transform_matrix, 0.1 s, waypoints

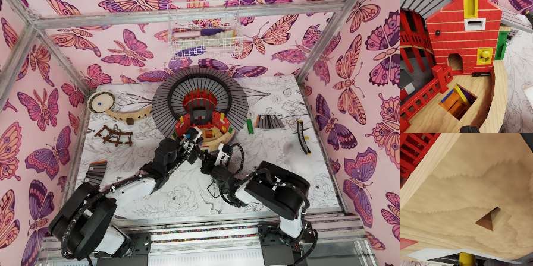R 322 -24 49, 86 38 -34, 3 -71 -71, 12. L 345 -8 150, 61 -73 -32, -77 -64 -1, 0. Camera 25 7 869, 44 -2 -90, -6 -100 -1
right matrix: 0.514 0.034 0.857 0.322 -0.595 -0.706 0.385 -0.024 0.618 -0.708 -0.342 0.049; gripper: 0.012
left matrix: 0.200 -0.770 0.606 0.345 -0.253 -0.638 -0.727 -0.008 0.946 -0.008 -0.323 0.150; gripper: 0.000

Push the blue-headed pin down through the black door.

right matrix: 0.511 0.035 0.859 0.322 -0.595 -0.706 0.383 -0.023 0.620 -0.707 -0.340 0.049; gripper: 0.015
left matrix: 0.216 -0.771 0.599 0.345 -0.256 -0.637 -0.727 -0.006 0.942 0.004 -0.335 0.147
